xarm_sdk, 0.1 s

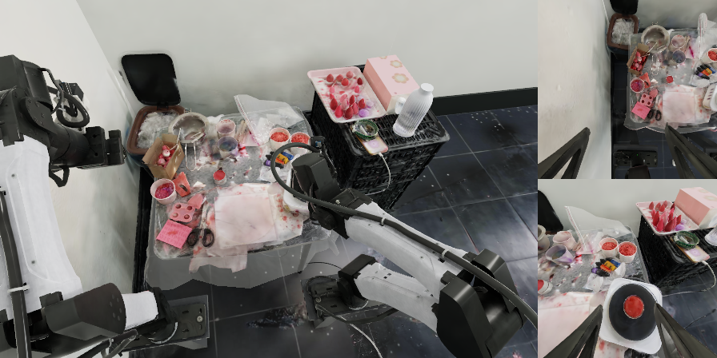R 290 -174 138, 81 -13 -57, -15 -99 1, 63. L 271 276 318, 48 2 -88, 2 -100 -1, 92. Camera -123 -2 775, 54 -8 -84, -15 -99 0
right.set_servo_cartesian([290.3, -174.1, 137.8, 179.2, -55.0, -7.9])
right.set_gripper_position(580)
left.set_servo_cartesian([271.5, 276.0, 318.0, -179.5, -28.7, 1.1])
left.set_gripper_position(850)

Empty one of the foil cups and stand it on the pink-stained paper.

right.set_servo_cartesian([294.0, -184.2, 127.1, 178.2, -59.2, -13.7])
right.set_gripper_position(572)
